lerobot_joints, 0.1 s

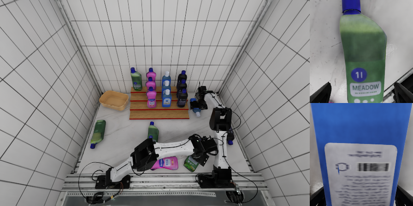R joints -1 147 129 -59 -2 -1, 548 -309 16, 23 4 -97, 1 -100 -3, 92. L joints -77 134 118 -59 -6 -35, 132 -196 78, 18 -22 -96, -66 -75 5, 90. Camera -120 54 889, 64 0 -76, 0 -100 -1
{"right_j1.pos": -1.2, "right_j2.pos": 146.6, "right_j3.pos": 128.9, "right_j4.pos": -59.0, "right_j5.pos": -1.9, "right_j6.pos": -1.2, "right_grip.pos": 100, "left_j1.pos": -77.4, "left_j2.pos": 133.6, "left_j3.pos": 117.9, "left_j4.pos": -58.9, "left_j5.pos": -6.2, "left_j6.pos": -35.1, "left_grip.pos": 98}

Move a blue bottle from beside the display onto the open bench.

{"right_j1.pos": -1.0, "right_j2.pos": 147.9, "right_j3.pos": 130.2, "right_j4.pos": -57.8, "right_j5.pos": -1.8, "right_j6.pos": -0.5, "right_grip.pos": 100, "left_j1.pos": -77.4, "left_j2.pos": 133.6, "left_j3.pos": 117.9, "left_j4.pos": -58.9, "left_j5.pos": -6.2, "left_j6.pos": -35.1, "left_grip.pos": 99}
